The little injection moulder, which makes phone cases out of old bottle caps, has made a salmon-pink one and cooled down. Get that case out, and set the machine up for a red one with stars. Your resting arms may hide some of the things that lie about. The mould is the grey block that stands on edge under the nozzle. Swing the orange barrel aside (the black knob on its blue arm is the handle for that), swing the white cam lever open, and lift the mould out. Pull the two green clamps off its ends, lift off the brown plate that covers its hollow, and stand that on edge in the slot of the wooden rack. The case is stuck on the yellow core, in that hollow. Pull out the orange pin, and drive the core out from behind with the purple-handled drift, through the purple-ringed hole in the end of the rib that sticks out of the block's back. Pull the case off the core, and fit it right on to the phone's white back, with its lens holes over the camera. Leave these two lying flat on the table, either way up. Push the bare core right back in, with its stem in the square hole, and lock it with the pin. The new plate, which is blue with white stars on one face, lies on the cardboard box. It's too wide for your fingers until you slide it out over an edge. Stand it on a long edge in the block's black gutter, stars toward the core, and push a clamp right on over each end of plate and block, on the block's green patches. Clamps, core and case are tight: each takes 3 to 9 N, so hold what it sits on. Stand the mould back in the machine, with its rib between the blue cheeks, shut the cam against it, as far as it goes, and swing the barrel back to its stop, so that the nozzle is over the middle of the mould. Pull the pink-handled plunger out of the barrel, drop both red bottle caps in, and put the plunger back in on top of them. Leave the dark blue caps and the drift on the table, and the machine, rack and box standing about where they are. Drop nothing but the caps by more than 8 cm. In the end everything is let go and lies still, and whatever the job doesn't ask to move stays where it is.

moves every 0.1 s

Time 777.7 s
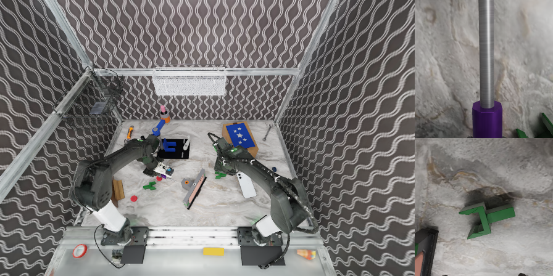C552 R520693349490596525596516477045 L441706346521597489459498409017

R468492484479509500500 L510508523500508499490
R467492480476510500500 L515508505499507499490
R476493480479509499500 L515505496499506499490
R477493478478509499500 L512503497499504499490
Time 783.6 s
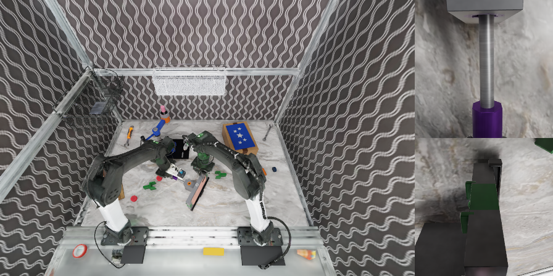C552 R495697340492597479589497454018 L456708344520597487453497412017

R481506513504501507490 L530498486498502495490
R479507514505501508490 L532499485497502494490
R477507515505501509490 L529499487497502493490
R475508516506502510490 L527499489497503493490
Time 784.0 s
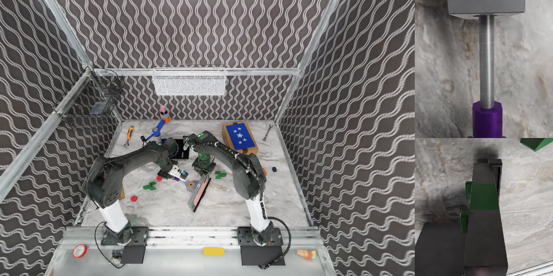C552 R497697339495597477589494455018 L458708342518598488454497411017

R473508517506502511490 L525500490497503492490
R472508518506502511490 L524500490497503492490
R475507516505502510490 L510500495497503494490
R479505513504502509490 L495501500497503496490
R479505513504502509490 L494502501497503496490
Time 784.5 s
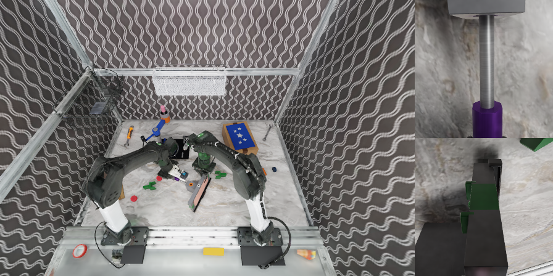C552 R497697340494597478589495455018 L457708343518598488453498412017

R481503511504502508490 L486502504497503497490
R485502507502503507490 L482502505497503498490
R488501504500503505490 L485502501496504499490
R491500501499502504490 L485503503497504499490
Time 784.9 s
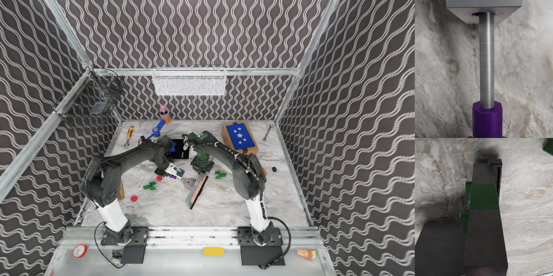C552 R494697342490598482589501455018 L454708346521597489453500411017

R494500499498502503490 L485503505497503499490
R495500499498502502490 L485503505497502499490
R496500499 L485503505497502500490
R496500499 L488503504497502500490
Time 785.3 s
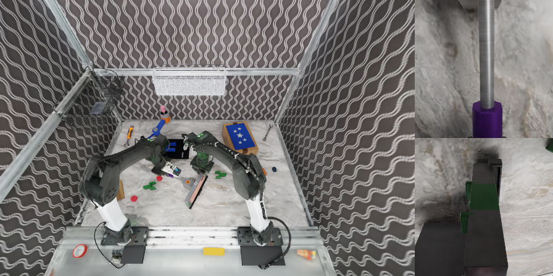C552 R493697342489598482589501454018 L450708347522597489453500412017

R496500499 L489504505497502501490
R496500498 L489504507
R495500498 L489505507
R496500499 L489506506498500501490
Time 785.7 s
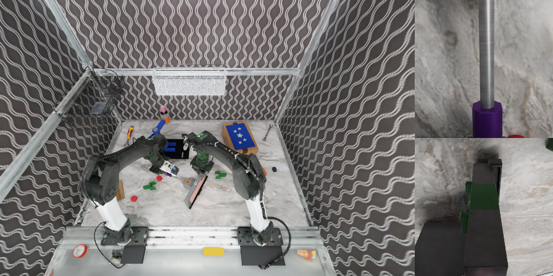C552 R493697342489598482588501453018 L447707349522597489453500412017

R496500499 L490506505
R498502499 L492506504
R499503498 L494506503
R500503499 L495506503
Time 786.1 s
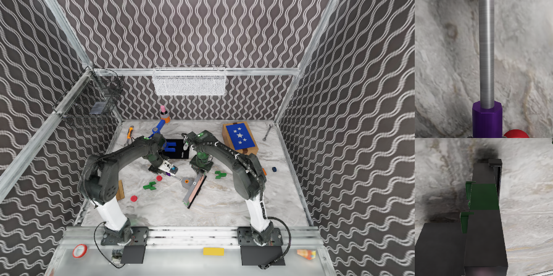C552 R492696342487597482588503453018 L446707349522597489453500412017

R501504499 L495506502497501501490
R501503499 L496505502
R501502499 L498502501
hold
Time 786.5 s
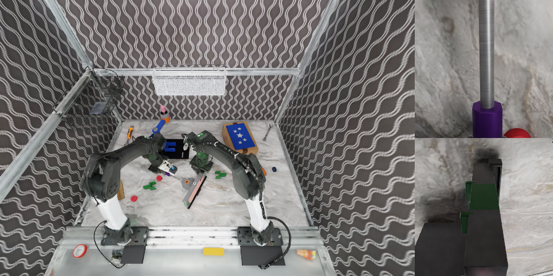C552 R492697342487597481588502453018 L445709350521597487452498412017

hold
hold
hold
hold
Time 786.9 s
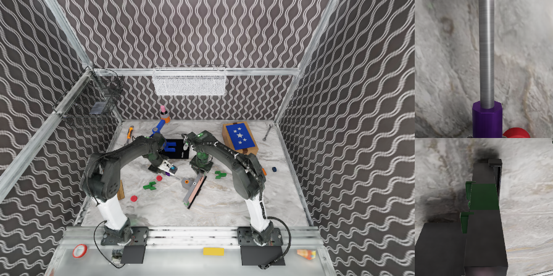C552 R492697342487597481588502453018 L445708350521597486452498412017

hold
L504500498
L509500496
L512499494501500500490
L515499493
L512499494
L508499496
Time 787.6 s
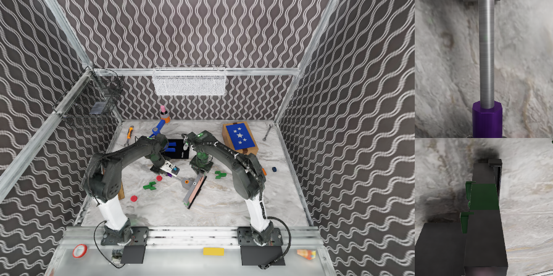C552 R492697342488597481588502453018 L448709348520597485451497413017

L503499498
L503499498
L503499498
L503499498
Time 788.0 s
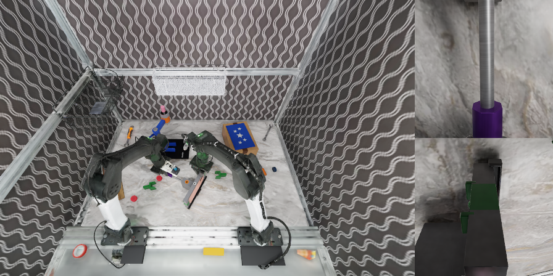C552 R492697342488597481588502453018 L448709348520597485452497412017

L506498497
L509496498
L512496496502500498490
L512496495
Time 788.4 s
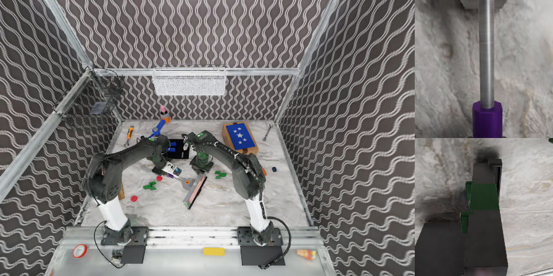C552 R493697341488597480588501453018 L450709347520597486452497412017

R493502506503500503490 L518495491499501495490
R485503513506499506490 L524493489498501493490
R480504518508500508490 L529492487497502491490
R474505523509500510490 L533491484496502489490
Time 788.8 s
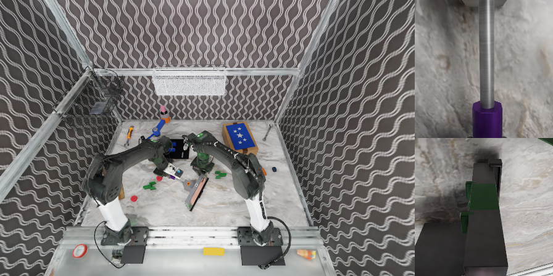C552 R494697340491597478588498453018 L452709345519597485452496412017

R473504523510500511490 L535490484497502489490
R472503525510500512490 L537490484497502488490
R471503525511501512490 L540490483497502488490
R470503525511501512490 L544491482497502488490
